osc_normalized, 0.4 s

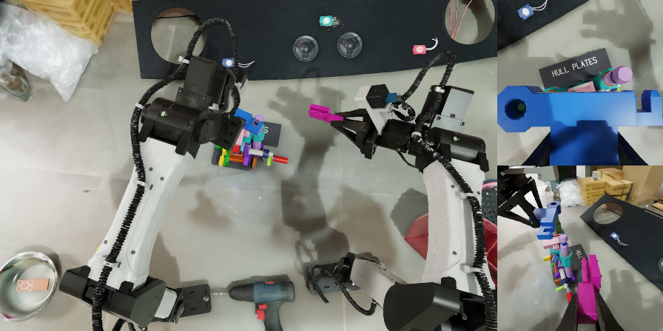R 328 -211 295, 57 74 -36, 79 -62 -1, 16. L 368 23 264, 38 -29 -88, -61 -79 0, 52. Camera 87 17 829, 30 -5 -95, -15 -99 0

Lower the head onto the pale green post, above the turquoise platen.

[0.000, 0.000, 0.000, 0.000, 0.000, 0.000, 1.00, 0.002, -0.002, -0.031, 0.003, 0.004, 0.005, 0.78]
